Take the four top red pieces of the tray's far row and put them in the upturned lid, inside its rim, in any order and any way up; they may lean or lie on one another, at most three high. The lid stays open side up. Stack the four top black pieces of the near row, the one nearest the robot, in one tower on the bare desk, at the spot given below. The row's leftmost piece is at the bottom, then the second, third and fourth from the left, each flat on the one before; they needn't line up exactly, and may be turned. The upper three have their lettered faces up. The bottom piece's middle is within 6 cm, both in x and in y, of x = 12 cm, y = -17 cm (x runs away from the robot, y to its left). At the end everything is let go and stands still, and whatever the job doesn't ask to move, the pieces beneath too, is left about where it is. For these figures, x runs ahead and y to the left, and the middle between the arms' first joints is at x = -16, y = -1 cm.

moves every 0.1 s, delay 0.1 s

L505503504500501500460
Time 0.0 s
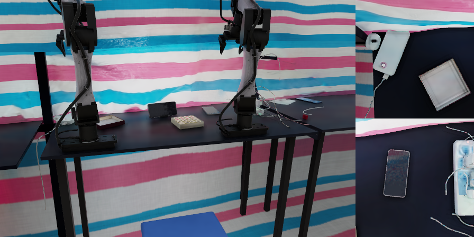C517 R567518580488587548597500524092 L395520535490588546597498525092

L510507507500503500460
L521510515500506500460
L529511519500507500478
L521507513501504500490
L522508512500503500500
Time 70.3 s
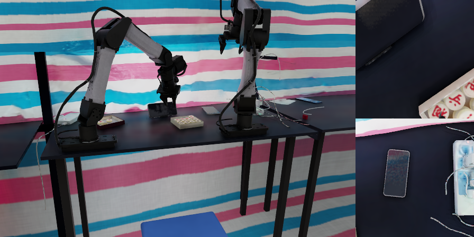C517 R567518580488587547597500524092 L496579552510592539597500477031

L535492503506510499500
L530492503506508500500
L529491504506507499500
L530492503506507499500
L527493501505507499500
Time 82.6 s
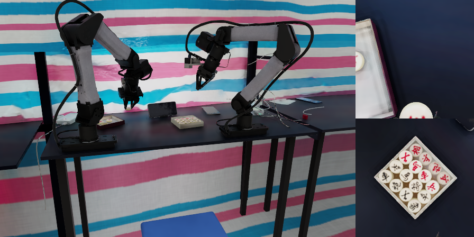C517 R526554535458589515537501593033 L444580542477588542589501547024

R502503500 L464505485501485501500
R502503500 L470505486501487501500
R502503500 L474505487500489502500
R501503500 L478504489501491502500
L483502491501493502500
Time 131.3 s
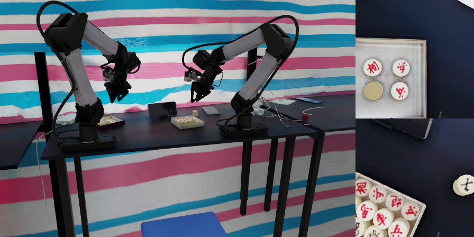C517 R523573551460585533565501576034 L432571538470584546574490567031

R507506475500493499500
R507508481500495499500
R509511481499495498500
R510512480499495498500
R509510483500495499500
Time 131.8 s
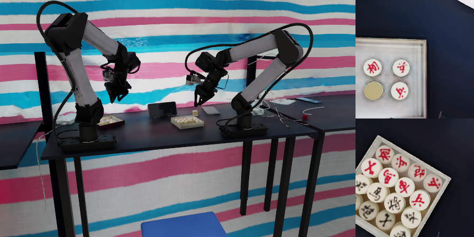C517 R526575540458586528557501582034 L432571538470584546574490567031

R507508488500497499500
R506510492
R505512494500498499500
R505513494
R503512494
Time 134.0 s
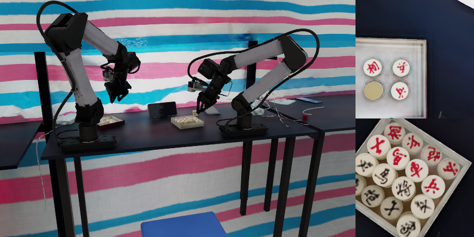C517 R527581536455585527553501585034 L432571538470584546574490567031

R493516498
R497514498499498499500
R500513498
R501511499499500498500
R501510498498500497500
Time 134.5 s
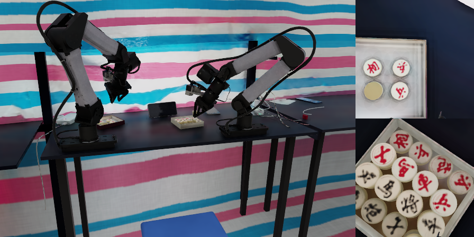C517 R524586536451583528550501586034 L432571538470584546574490567031

R503510498498500496500
R504509498498500496500
R504508498498500496500
R503507498498500496500
R503506499498500497500
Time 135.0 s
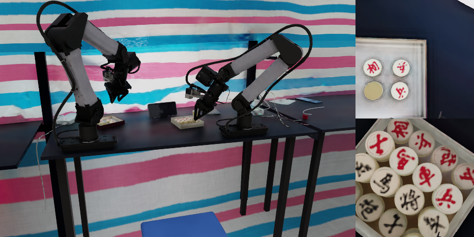C517 R525589535454585526550500587034 L432571538470584546574490567031

R502505499498500497500
R501503499
R501502500
hold
hold
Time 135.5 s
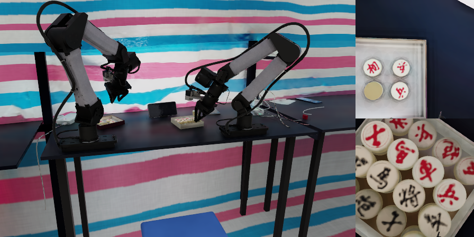C517 R525590535457587525550500587034 L432571538470584546574490567031

hold
hold
R499500500500500500492
R499500500500500500492
hold
hold
hold
hold
R499499500
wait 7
R500500500500500500492
R500500500500500500493
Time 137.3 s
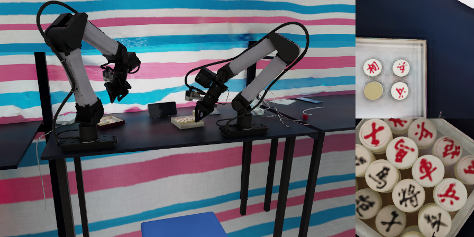C517 R526591535457587525550500587025 L432571538470584546574490567031

R500500500500500500495
R500500500500500500495
R500500500500500500495
R497493502502500504505
R494486503504500507500
R490476505506500512500
R489470506508500515500
R490468505508500516500
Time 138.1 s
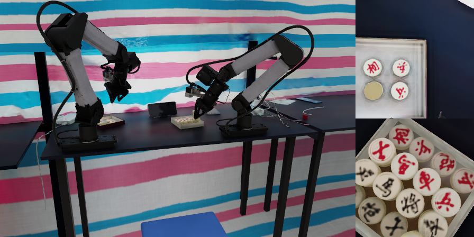C517 R524586536450582528550501587024 L432571538470584546574490567031

R491468505508500515500
R494474510504503508500
R496479517501505501500
R496483529498509496500
R496486538496512494500
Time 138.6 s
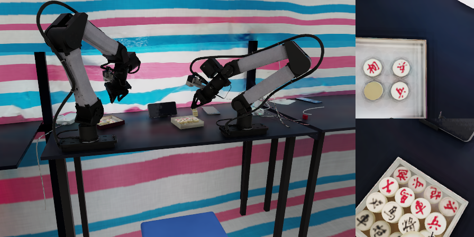C517 R521576540441573536554502584024 L432571538470584546574490567031

R497492527498508495500
R498493528498507496500
R501493535497509496500
R499491531498507497500
R501496530497506497500
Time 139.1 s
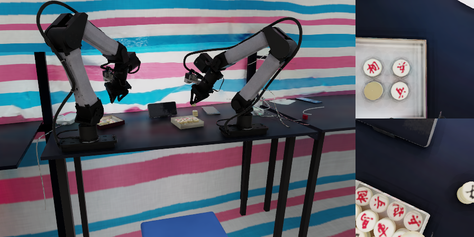C517 R521575554456581540568501574024 L432571538470584546574490567031

R503497531497507497500
R503497529497506497500
R503499525498505497500
R504500522498504497500
R504501520498503498500
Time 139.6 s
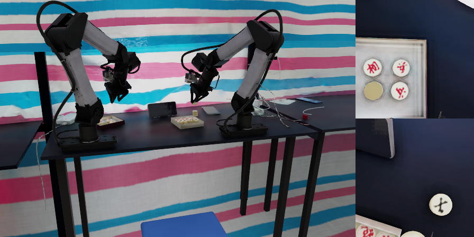C517 R523576565465585540576501565024 L432571538470584546574490567031

R504500517498502498500
R502498512
R500499509500500500500
R500501507
R500502508499500500500
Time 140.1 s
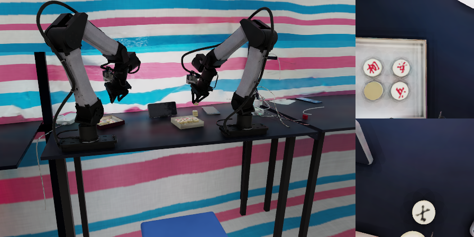C517 R525578570470587539579500561024 L432571538470584546574490567031

R500504507
R499502506
R498500505
R498501504
R498501503
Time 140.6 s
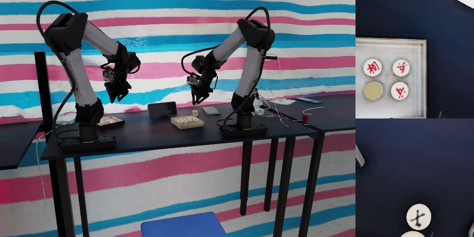C517 R525580572471587539580500559024 L432571538470584546574490567031

hold
hold
hold
hold
hold
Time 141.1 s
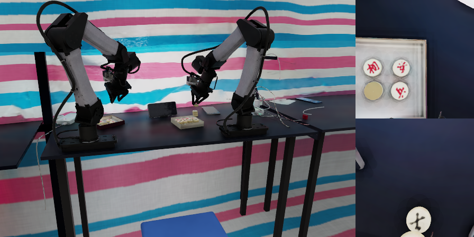C517 R525580572470587539580500560024 L432571538470584546574490567031

hold
hold
hold
R499504504501501500500
R498507507
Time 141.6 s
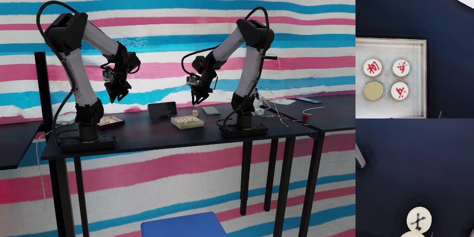C517 R525581572469587539579501561024 L432571538470584546574490567031

R500509505
R502510503500502499500
R502509503
R504511502
R506514499498502498500
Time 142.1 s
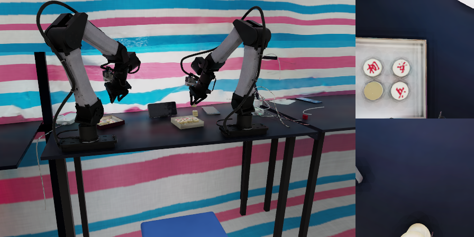C517 R523582576468585541580501561024 L432571538470584546574490567031

R506515497498502498500
R506514495497501498500
R507514493496501497500
R507513493497501497500
R506511492497501497500
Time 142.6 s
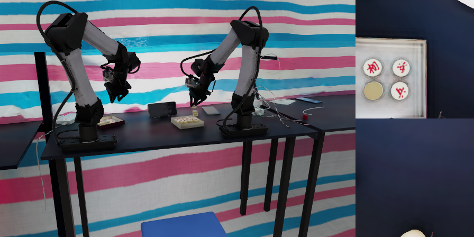C517 R523584577469586541580501560024 L432571538470584546574490567031

R506510493497501498500
R506510493497501498500
R506510493497501498500
R506509493498501498500
R505507494
R503504496
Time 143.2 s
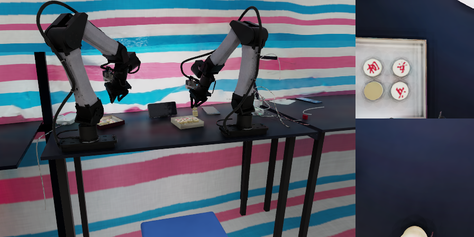C517 R524586576470587540580501560024 L432571538470584546574490567031

R502501499
hold
hold
hold
R500499500500500500514
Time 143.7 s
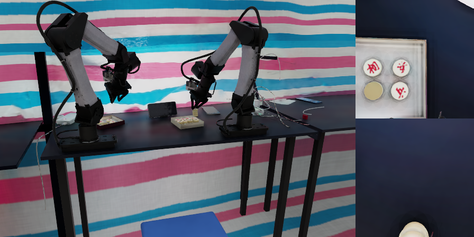C517 R524587575470587539580501560024 L432571538470584546574490567031

R500499501500500500509
hold
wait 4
R498492502502500502500
R497484504505500503500
R496474505508500505500
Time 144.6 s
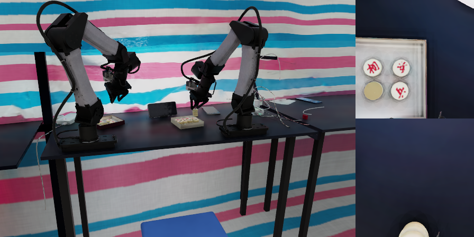C517 R524587575470587539580501560034 L432571538470584546574490567031

R495466506510500507500
R498463504507500505500
R500462500504500503500
R500459500503500502500
R498453503506500504500
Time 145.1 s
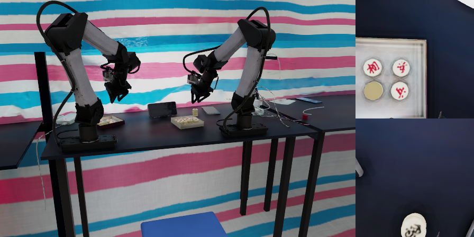C517 R525578574468585542580501560034 L432571538470584546574490567031

R498458502506500504500
R499466501505500503500
R499474502504500503500
R498479503504500503500
R497482504504500503500
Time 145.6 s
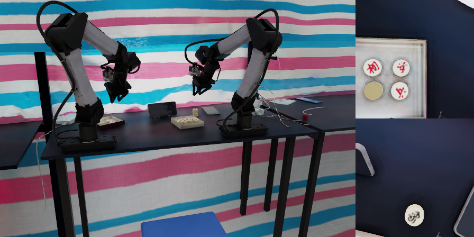C517 R527568572467583544580501560034 L432571538470584546574490567031

R496484505504500502500
R496484505503500502500
R496485505503500502500
R496485506504500503500
R497489504503500502500
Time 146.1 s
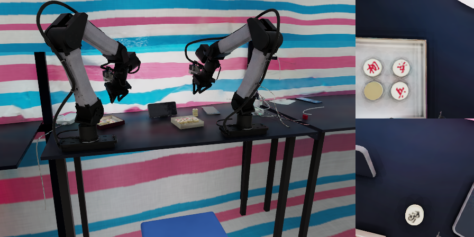C517 R526566572466583545580500560034 L432571538470584546574490567031

R498492503
R499495502
hold
hold
hold
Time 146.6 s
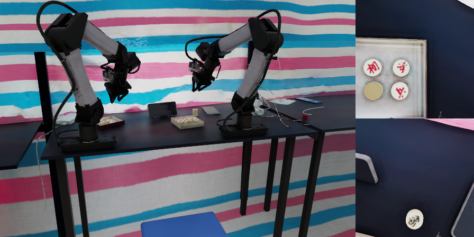C517 R526564573465581547580500560034 L432571538470584546574490567031

hold
hold
hold
hold
hold
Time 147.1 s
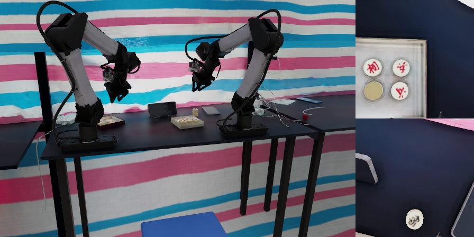C517 R526564573465581547580500560034 L432571538470584546574490567031

hold
hold
hold
hold
hold
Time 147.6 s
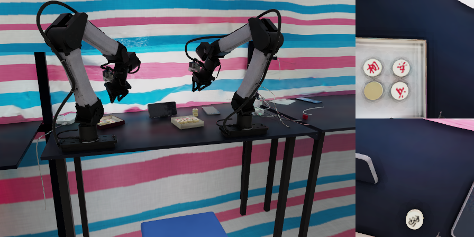C517 R526564573465581547580500560034 L432571538470584546574490567031

done
